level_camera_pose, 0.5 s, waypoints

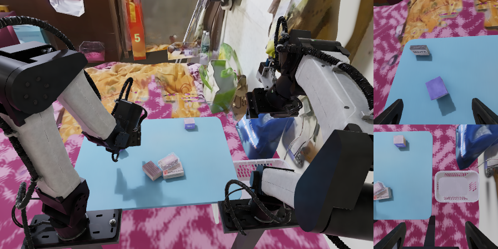R 221 379 472, -5 89 44, 99 0 10, 74. L -212 545 549, -31 63 72, 95 20 23, 87. Camera 649, 3 67 74, 100 -4 0
R555595368495589544599500510074 L447636387469563572595520523087

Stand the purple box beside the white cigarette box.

L447638385499595532584518449087
